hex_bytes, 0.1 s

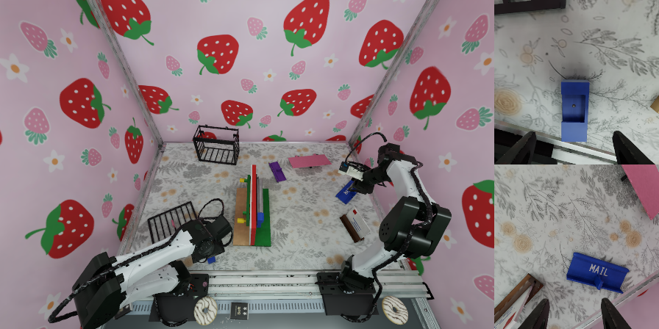R 450 716 465, -20 93 30, 48 -18 86, 47. L -147 823 222, -5 99 11, 93 1 36, 70. Camera 878, 0 78 62, 100 0 0

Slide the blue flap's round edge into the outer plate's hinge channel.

7B788E84D83E74F8807EB8008008008008008003D7
